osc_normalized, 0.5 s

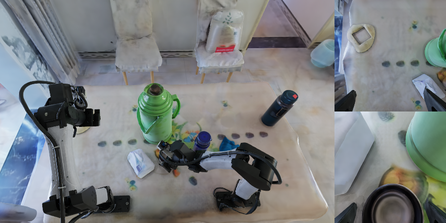R 212 29 31, 37 58 -73, 84 -54 0, 91. L 279 347 315, 49 2 -87, 1 -100 -2, 92. Camera -122 46 970, 54 -3 -84, -4 -100 1

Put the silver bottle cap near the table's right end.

[-0.006, -0.002, -0.004, 0.000, 0.000, 0.000, -0.99, 0.000, 0.000, 0.000, 0.000, 0.000, 0.000, -1.00]
